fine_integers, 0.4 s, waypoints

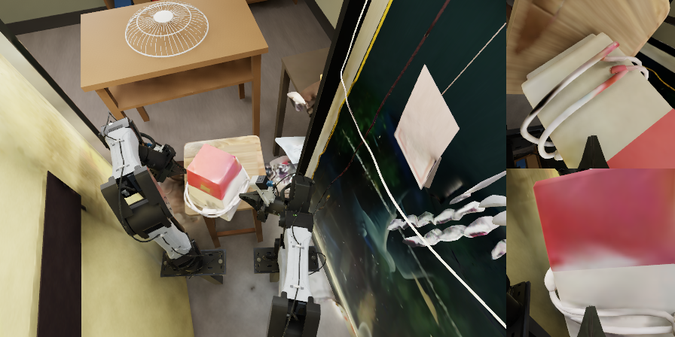R 168 -18 152, 36 92 -17, 91 -39 -17, 0. L 259 166 159, 4 -64 -77, 60 -60 53, 0. Camera -133 -47 913, 46 -1 -89, -3 -100 -1
16755,-1830,15172,-16793,-9415,-12602,0,25892,16574,15908,23244,7980,-2436,0

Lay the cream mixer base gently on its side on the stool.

17781,-1065,14972,-16072,-10179,-12622,0,25452,15389,15708,22698,7753,-2111,0
